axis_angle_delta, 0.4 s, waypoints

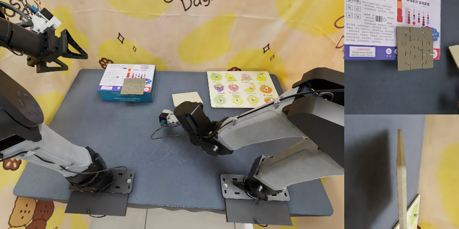R 270 -39 67, 89 11 -43, 43 8 90, 4. L 283 315 257, 41 -42 -81, 1 -88 47, 91. Camera -88 3 558, 54 4 -84, 5 -100 -1

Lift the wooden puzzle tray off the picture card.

right position: 0.2 -0.1 -1.0; rotation: 0.51 0.74 -0.44 1.2; gripper: 0.0
left position: 0.0 0.0 0.0; gripper: 9.2
